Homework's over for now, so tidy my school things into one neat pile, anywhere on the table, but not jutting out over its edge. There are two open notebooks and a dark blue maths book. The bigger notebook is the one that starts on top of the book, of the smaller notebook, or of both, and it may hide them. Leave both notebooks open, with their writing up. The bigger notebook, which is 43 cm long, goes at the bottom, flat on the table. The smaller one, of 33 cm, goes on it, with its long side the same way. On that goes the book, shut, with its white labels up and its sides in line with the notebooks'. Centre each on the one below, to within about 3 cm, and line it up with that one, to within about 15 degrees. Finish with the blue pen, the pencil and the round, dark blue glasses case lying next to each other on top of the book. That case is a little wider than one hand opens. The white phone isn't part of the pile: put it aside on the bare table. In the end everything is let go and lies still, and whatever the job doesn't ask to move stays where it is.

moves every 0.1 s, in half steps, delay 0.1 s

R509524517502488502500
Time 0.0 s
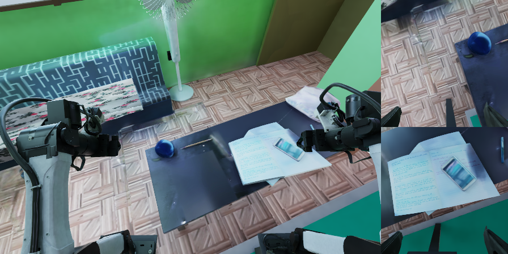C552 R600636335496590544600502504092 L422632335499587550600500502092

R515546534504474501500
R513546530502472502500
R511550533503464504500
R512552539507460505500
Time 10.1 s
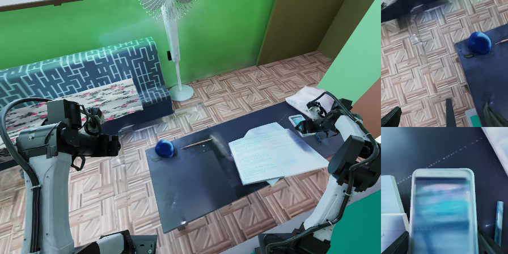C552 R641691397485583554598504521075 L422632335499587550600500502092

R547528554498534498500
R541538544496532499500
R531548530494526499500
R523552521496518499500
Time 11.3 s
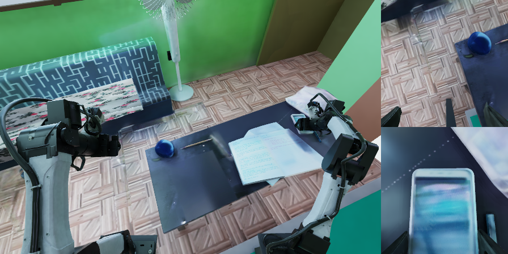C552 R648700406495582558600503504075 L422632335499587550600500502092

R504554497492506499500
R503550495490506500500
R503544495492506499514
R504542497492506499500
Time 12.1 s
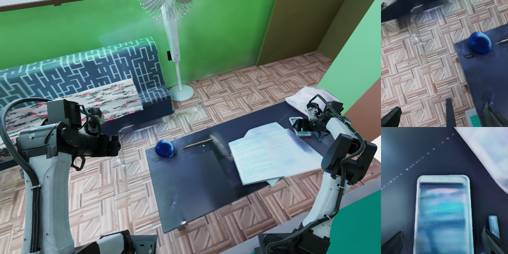C552 R648702406495582558600503504088 L422632335499587550600500502092

R503504495492506499500
R507488505498506498500
R509466507497506496500
R511444508499504496500
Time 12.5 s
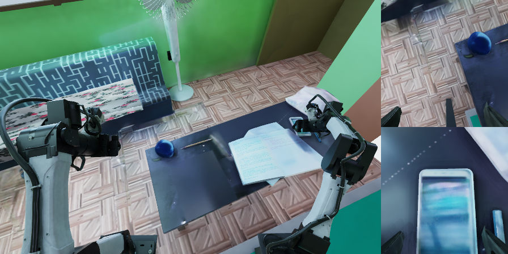C552 R647702404494584554600505503088 L422632335499587550600500502092

R512426512501504494500
R512420512503504493500
R512444510503504493500
R511470508503504493500
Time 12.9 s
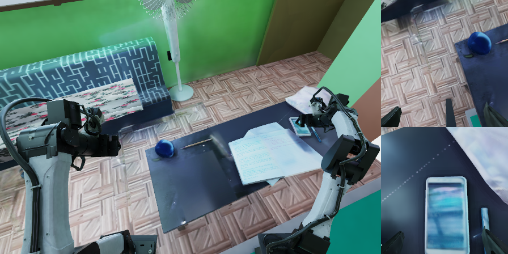C552 R647691405494584554600506503088 L422632335499587550600500502092

R509490505499504496500
R507494503499504496500
R509492505499504496500
R509494505499504496500
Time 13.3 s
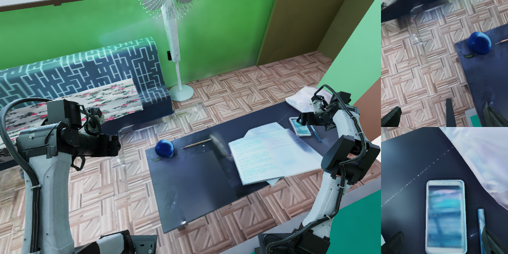C552 R648690405494584555600505503088 L422632335499587550600500502092

R507496505
R504506501
R502512500
R500510500
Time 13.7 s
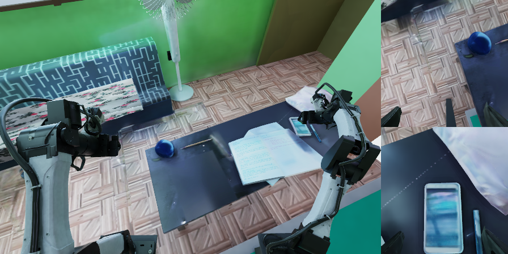C552 R649687406496583556600503502088 L422632335499587550600500502092

R500512500
R500514498
R500510498
R500504500
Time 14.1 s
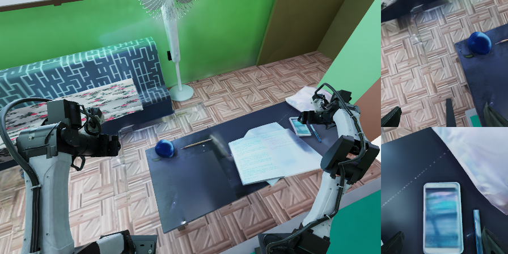C552 R649688406497584555600503501088 L422632335499587550600500502092

hold
hold
hold
hold
